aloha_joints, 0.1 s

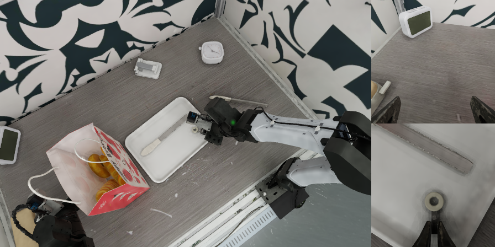R joints 19 88 38 -13 -10 -17, 299 -172 20, 36 30 -88, 62 -78 -1, 10. L joints 5 92 21 46 -6 -4, 381 352 68, 89 17 -43, 20 -98 3, 92. Camera 157 0 756, 27 -17 -95, -55 -83 0
[0.081, 1.603, 0.362, 0.803, -0.100, -0.074, 1.00, 0.334, 1.539, 0.668, -0.221, -0.168, -0.296, 0.11]

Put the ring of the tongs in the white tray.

[0.081, 1.603, 0.362, 0.803, -0.100, -0.074, 1.00, 0.327, 1.477, 0.723, -0.323, -0.169, -0.293, 0.21]
